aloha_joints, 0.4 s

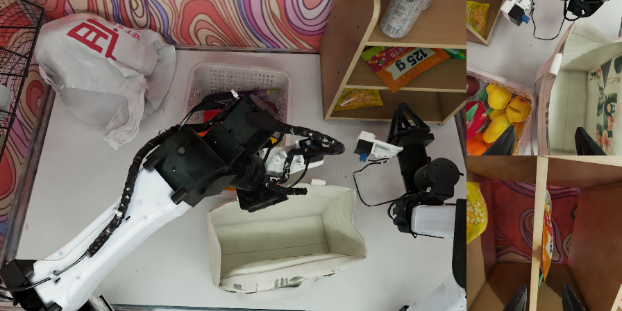R joints -6 109 34 79 -14 -94, 464 -317 172, 99 12 8, -9 8 99, 30. L joints -47 98 108 -68 16 25, 250 -27 287, 16 -55 -82, -97 -25 -2, 55. Camera 32 44 905, 39 1 -92, 4 -100 1
[-0.822, 1.708, 1.884, -1.188, 0.272, 0.441, 0.61, -0.106, 1.901, 0.591, 1.387, -0.244, -1.648, 0.34]

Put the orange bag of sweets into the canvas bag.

[-0.846, 1.761, 1.959, -1.225, 0.293, 0.466, 0.61, -0.106, 1.901, 0.593, 1.401, -0.245, -1.647, 0.35]
